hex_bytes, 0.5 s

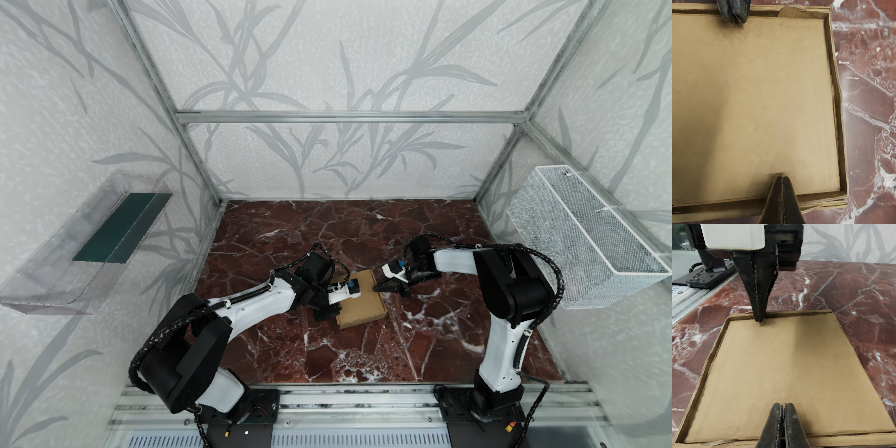R 131 734 346, -92 33 -20, -21 2 98, 0. L 7 738 285, 53 84 7, 20 -5 -98, 0. Camera 798, 0 77 64, 100 0 0

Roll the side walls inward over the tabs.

7FF8067F6800800800FFF7647D27E17E37E27EFFFF
